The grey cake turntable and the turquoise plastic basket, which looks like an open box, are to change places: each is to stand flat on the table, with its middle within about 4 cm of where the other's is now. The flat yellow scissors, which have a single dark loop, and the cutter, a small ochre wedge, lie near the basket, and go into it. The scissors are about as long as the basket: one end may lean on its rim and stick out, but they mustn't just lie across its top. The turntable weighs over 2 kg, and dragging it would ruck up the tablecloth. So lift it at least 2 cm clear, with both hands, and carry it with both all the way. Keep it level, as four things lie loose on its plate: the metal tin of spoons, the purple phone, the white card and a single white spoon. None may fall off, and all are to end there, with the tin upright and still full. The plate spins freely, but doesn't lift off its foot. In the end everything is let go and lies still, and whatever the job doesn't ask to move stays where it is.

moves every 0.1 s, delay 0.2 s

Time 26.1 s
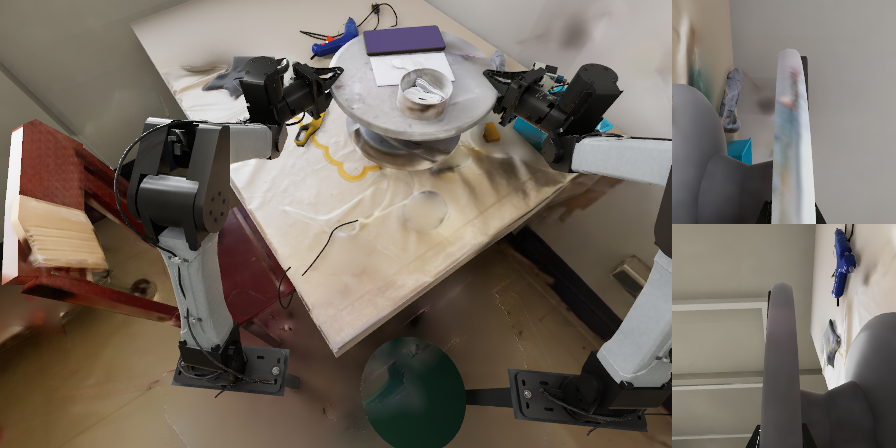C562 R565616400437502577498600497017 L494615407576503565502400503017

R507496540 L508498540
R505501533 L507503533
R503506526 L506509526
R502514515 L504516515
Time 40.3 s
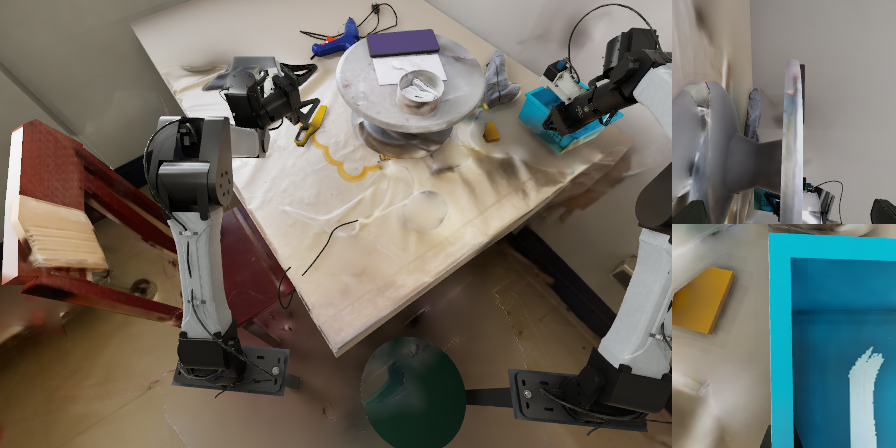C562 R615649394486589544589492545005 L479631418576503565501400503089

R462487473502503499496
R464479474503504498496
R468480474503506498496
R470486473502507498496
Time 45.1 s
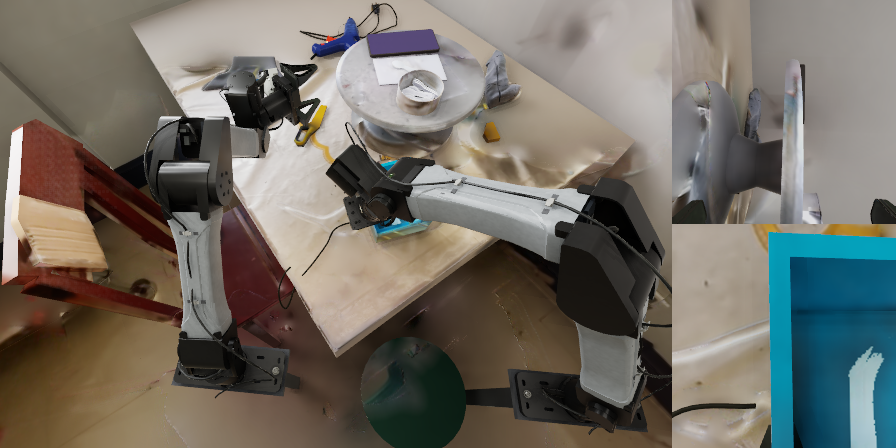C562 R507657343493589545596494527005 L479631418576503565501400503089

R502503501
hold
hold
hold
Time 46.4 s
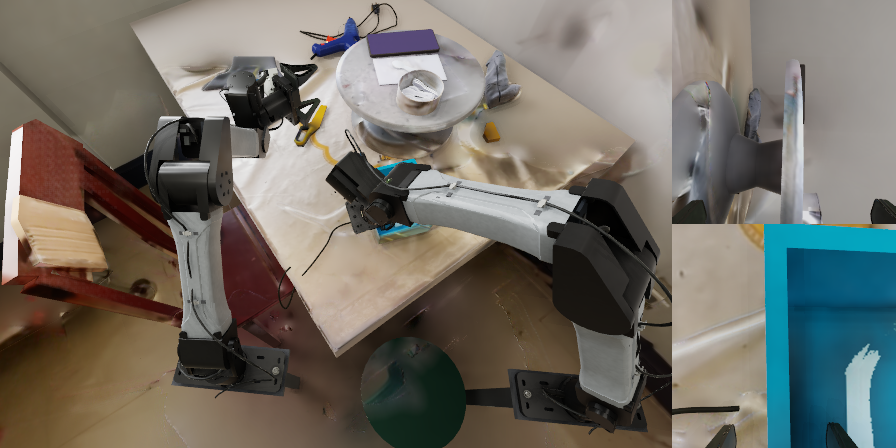C562 R509659342498589546596489526049 L479631418576503565501400503089

R498473488
R496461484502500503500
R494447483504500505500
R496435486506500507517
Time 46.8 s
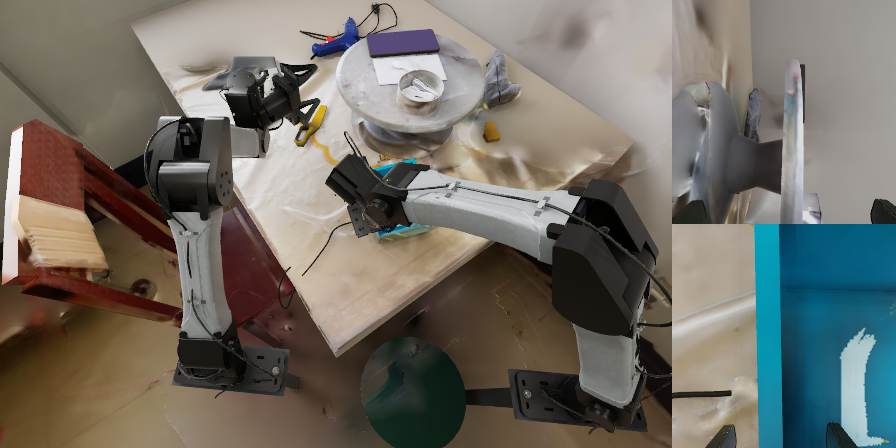C562 R511659339501591542596486526049 L479631418576503565501400503089

R499430489507501508517
R513443501507502508508 L494496493502503507486
R525457510506502507500 L488491486504505514486
R536472516504502505500 L482480479508507520493
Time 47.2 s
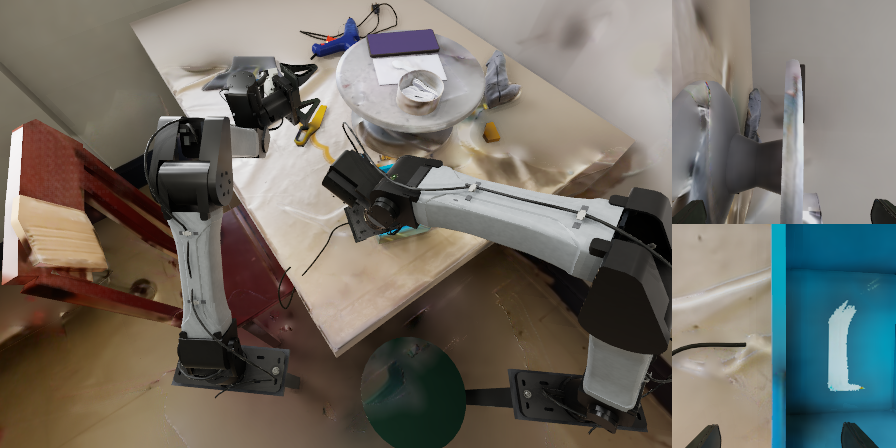C562 R511647333500591542596487527066 L479632418576504565502400504086

R545484520502502503500 L477459475515509522500
R545489519501501502500 L477448472520511524500
R542490516501499503500 L479451471521512525500
R540488516501498504500 L480458472521513525500
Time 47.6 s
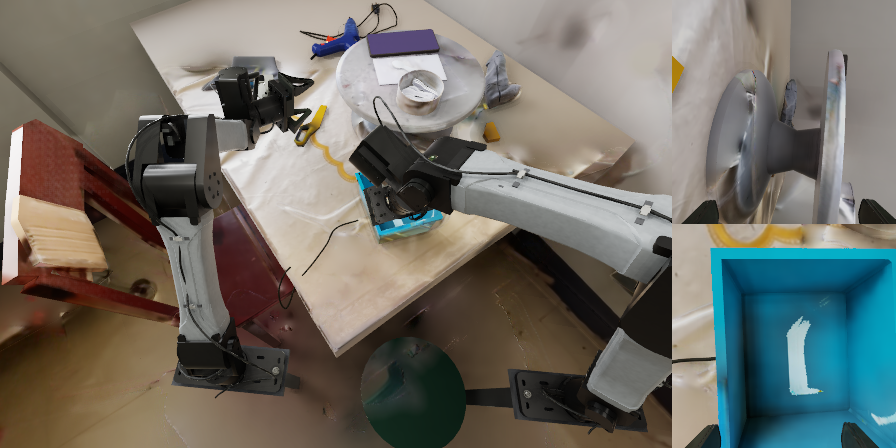C562 R520641339499589546597490521066 L474636413577523559520403511076

R540487516501498504500 L479459476522514525500
R540487516501498503500 L477459477524514525500
R539488516502498503500 L477458478525514525500
R538488517502497504500 L479464481524513525500
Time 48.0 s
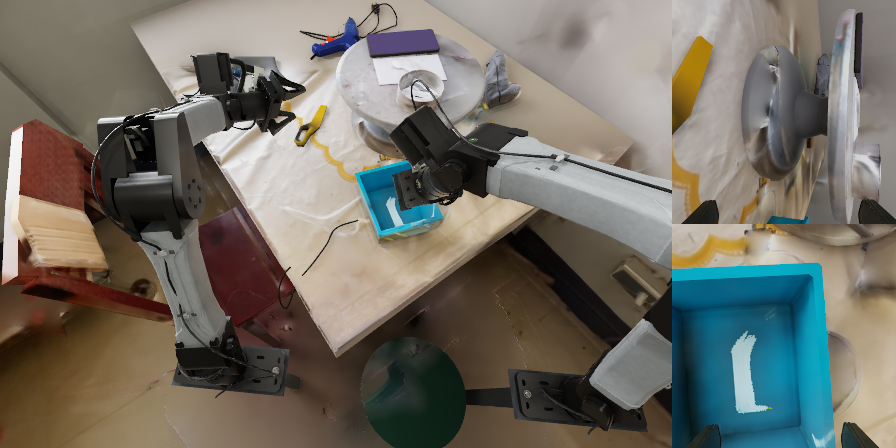C562 R534641346499589545598492518066 L468633404577540550544410505076

R538488517502497504500 L480471485523513526500
R537488518502497504500 L484481491521512526500
R536489518502497503500 L486487496520511526500
R535489518502497503500 L490493502518511526500
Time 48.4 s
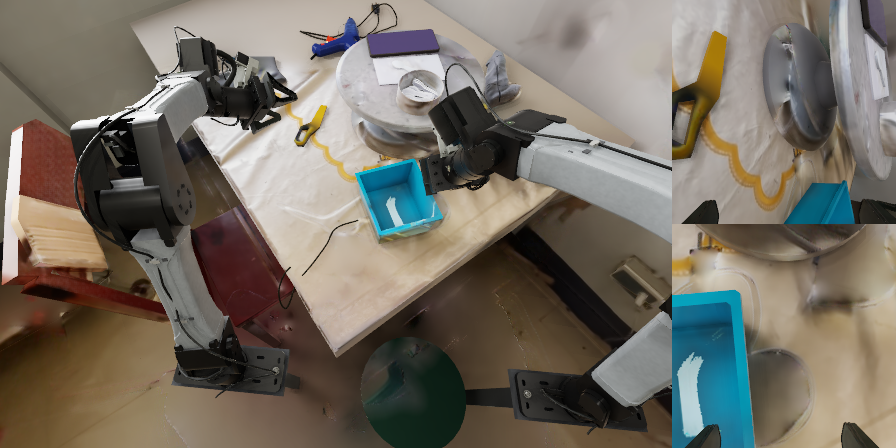C562 R545641352499589546599493515066 L464630397573551545561421490076

R534489520502497503500 L495498505516511526500
R533489522502497504500 L499505509515510527500
R531489526503497504500 L505517510511510526500
R530490530503497504500 L507527512508510526500
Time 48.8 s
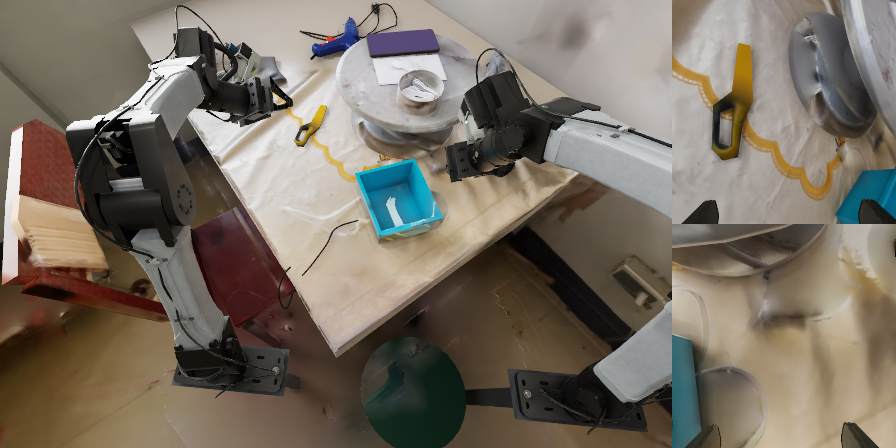C562 R559641360499589545599495513066 L460630397562564546578445471076

R529495530502497503500 L506531514506509526500
R529496529501497503500 L505531515506508526500
R529495529501497503500 L505528515507508526500
R530495529501497503500 L504525515507508526500
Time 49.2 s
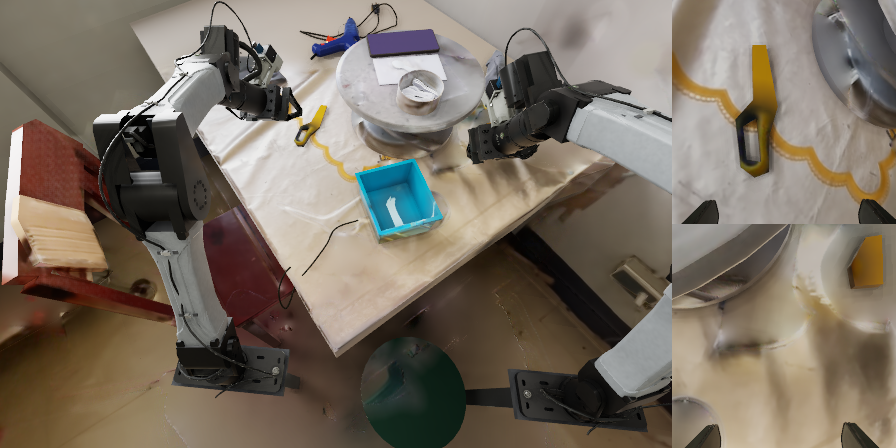C562 R570639369498588547599497510066 L463638401549575545586469459076

R530495529502497503500 L504524516507508526500
R530496528501497503500 L500515512506505518500
R530496528501497503500 L498506507504503511500
R519495520502496503500 L496499504502501505500
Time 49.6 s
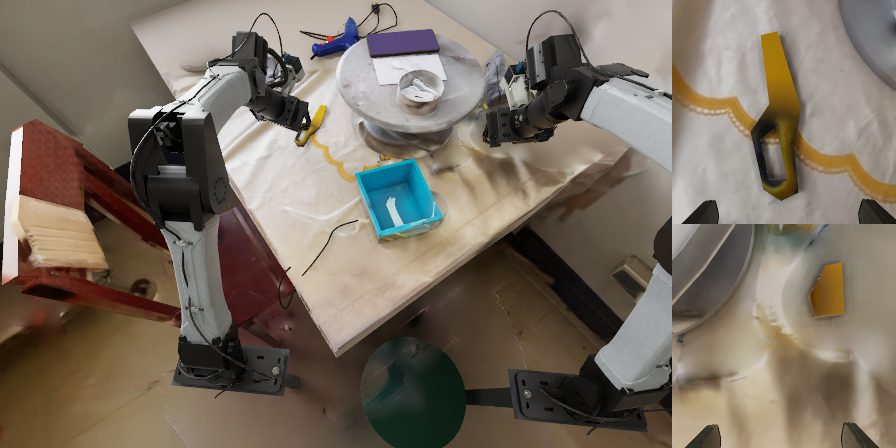C562 R581640379498588547600498508066 L466648405533583545586493450076

R514501518502496503500 L497497503
R510505518502496503500 L499498501
R510507519501497503500
R509506513501498502500
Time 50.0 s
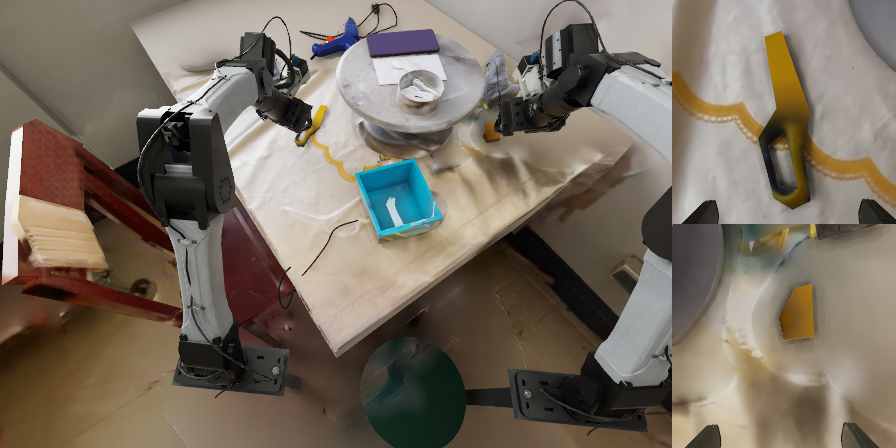C562 R588640386497588547600500508066 L466649406529584547585500447076

R506504510501497502500
R502503509502497502500
R502504510502497502500
R502505509502498501500
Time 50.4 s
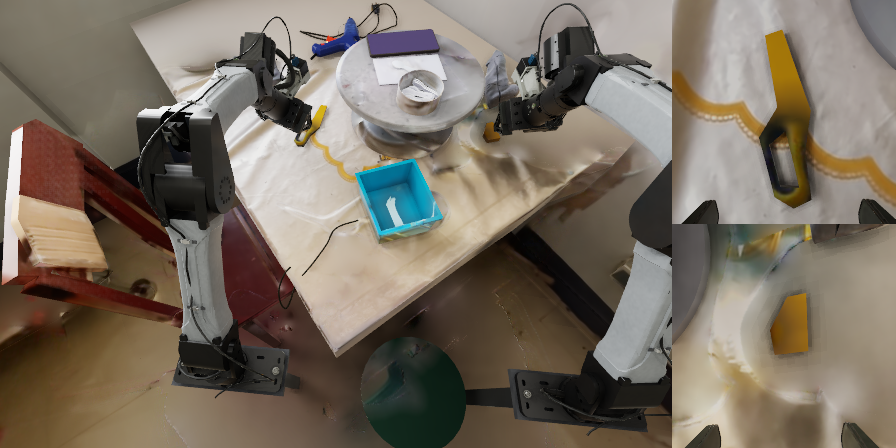C562 R590644389496589546600500508066 L466649406528584547585501447076

R502504509502498501500
R503502509503498501500
R502501510503498501500
R502501508502498501500
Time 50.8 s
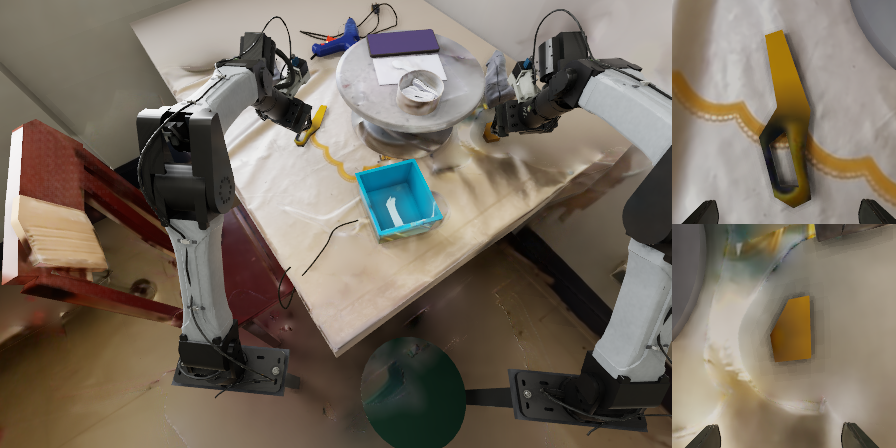C562 R590648391496589546600501508066 L466649406528584547585501447076

R502500507502498501500
R502497505502498501500
R503495505503498501500
R502494505503498501500
